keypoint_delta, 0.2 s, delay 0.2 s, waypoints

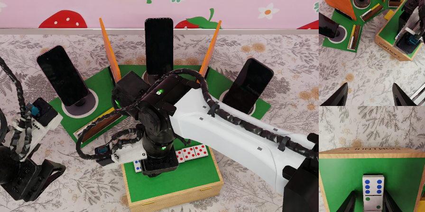R -21 656 263, -16 99 -5, -23 1 97, 44. L -204 544 227, 37 82 44, 77 0 -64, 68. Camera 759, 0 85 53, 100 0 0

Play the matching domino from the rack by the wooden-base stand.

R496486501494501501492497510 L499501499505499498499500504
